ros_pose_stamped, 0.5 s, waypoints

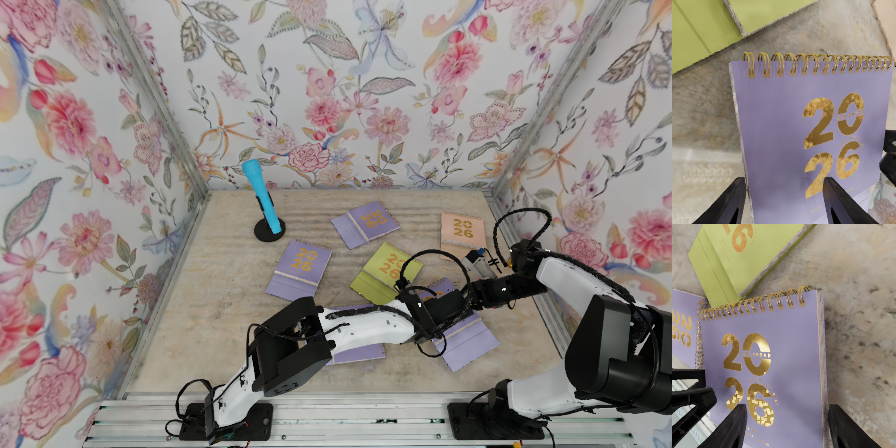R 260 -286 84, 12 55 -83, 30 -82 -49, 56. L 213 -184 73, 38 -37 -85, 33 -80 50, 53. Camera -61 60 798, 64 0 -77, 0 -100 0
right_pose: {position: {x: 0.2601, y: -0.2857, z: 0.0835}, orientation: {x: -0.947, y: -0.129, z: -0.102, w: 0.275}}
right_gripper: {position: 0.0563}
left_pose: {position: {x: 0.2127, y: -0.1840, z: 0.0735}, orientation: {x: 0.938, y: 0.210, z: 0.148, w: 0.232}}
left_gripper: {position: 0.0533}

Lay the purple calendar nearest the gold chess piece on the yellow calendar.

right_pose: {position: {x: 0.3083, y: -0.2224, z: 0.1059}, orientation: {x: -0.939, y: -0.079, z: -0.107, w: 0.317}}
right_gripper: {position: 0.0558}
left_pose: {position: {x: 0.2755, y: -0.1661, z: 0.1352}, orientation: {x: 0.929, y: 0.147, z: 0.143, w: 0.309}}
left_gripper: {position: 0.0528}
